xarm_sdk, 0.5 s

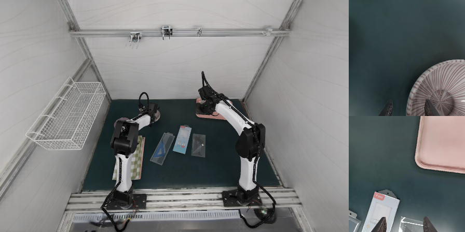R 475 -124 181, 48 11 -87, 1 -99 -12, 40. L 524 249 49, 58 31 -75, 56 -82 10, 35. Camera -136 63 877, 64 -2 -77, -2 -100 0
right.set_servo_cartesian([474.8, -124.2, 180.9, -172.1, -28.7, -3.5])
right.set_gripper_position(370)
left.set_servo_cartesian([523.8, 249.1, 49.2, 172.5, -40.9, 39.3])
left.set_gripper_position(323)

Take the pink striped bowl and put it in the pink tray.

right.set_servo_cartesian([474.1, -130.5, 180.0, -172.8, -28.2, -3.6])
right.set_gripper_position(381)
left.set_servo_cartesian([525.3, 248.9, 55.7, 172.2, -40.9, 39.6])
left.set_gripper_position(89)
